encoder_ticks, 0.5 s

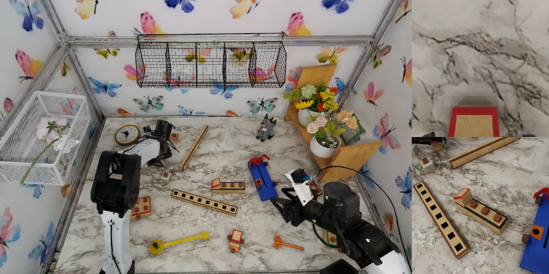R joints 21 35 33 -28 -15 1, 215 -159 202, 66 57 -49, 59 -80 -14, 53. L joints -11 122 85 -28 -19 -37, 488 270 33, 45 26 -86, 49 -87 0, 55. Camera -120 62 867, 65 0 -76, -1 -100 0
2282,2442,2426,1727,1877,2056,53,1920,3440,3013,1724,1834,1632,55

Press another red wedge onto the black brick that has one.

2282,2442,2426,1727,1877,2056,54,1926,3453,3016,1732,1845,1638,54
